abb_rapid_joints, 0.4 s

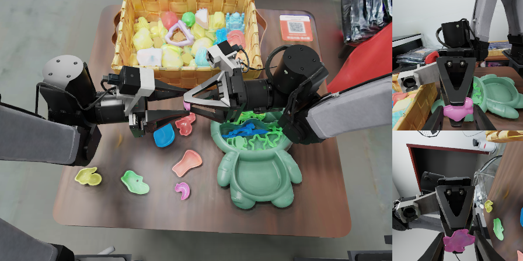R joints 36 124 55 70 -60 85, 291 89 138, -10 99 2, 10 3 -99, 38. L joints -8 101 28 65 76 16, 286 106 142, 10 -99 -5, -99 -9 -13, 38. Camera 39 81 573, 41 0 -91, -1 -100 0
T_ROB_R: MoveAbsJ [36.4,123.7,55.3,70.3,-59.8,84.6], vmax, fine, tool0;
T_ROB_R: g_MoveTo 37.6;
T_ROB_L: MoveAbsJ [-8.5,101.3,28.2,65.1,75.5,15.7], vmax, fine, tool0;
T_ROB_L: g_MoveTo 37.7;

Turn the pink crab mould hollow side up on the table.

T_ROB_R: MoveAbsJ [36.3,123.5,55.5,68.7,-60.5,84.3], vmax, fine, tool0;
T_ROB_R: g_MoveTo 34.2;
T_ROB_L: MoveAbsJ [-8.6,101.3,28.3,67.2,76.1,14.8], vmax, fine, tool0;
T_ROB_L: g_MoveTo 53.4;
